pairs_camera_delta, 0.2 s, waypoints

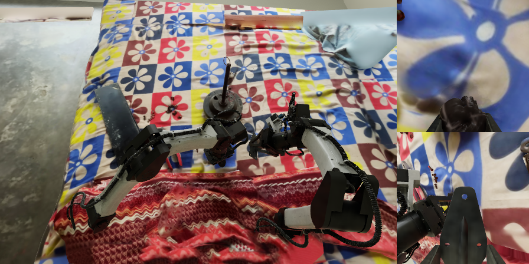R 214 52 845, -62 22 75, 75 45 49, 45. L 84 104 939, 7 37 93, 90 -42 10, 39. Camera 864, 2 -54 -84

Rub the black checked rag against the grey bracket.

R: position x=+0 y=+0 z=+0 grip=-45 | L: position x=-5 y=-10 z=-15 rotation rx=+0.1 ry=+0.0 rz=-0.2 grip=-39
